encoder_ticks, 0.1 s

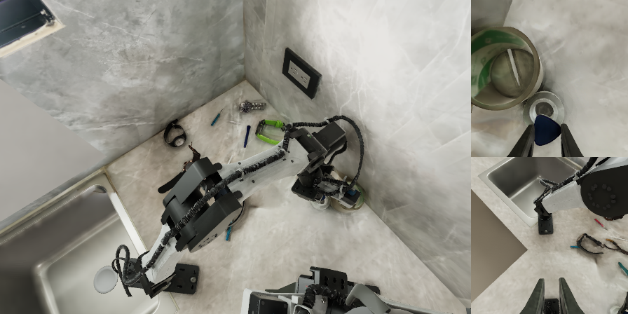R joints 86 49 83 -79 -1 -1, 13 -40 329, 4 70 -71, 100 -6 0, 15. L joints -50 127 102 -53 28 68, 244 -179 53, -25 -43 -87, -86 50 0, 27. Camera 60 -5 717, 39 9 -92, 10 -99 -6
3022,2606,2988,1153,2041,2042,15,1480,3498,3205,1443,2363,2819,27

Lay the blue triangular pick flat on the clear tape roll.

3022,2606,2988,1152,2041,2042,16,1482,3490,3211,1457,2363,2820,23
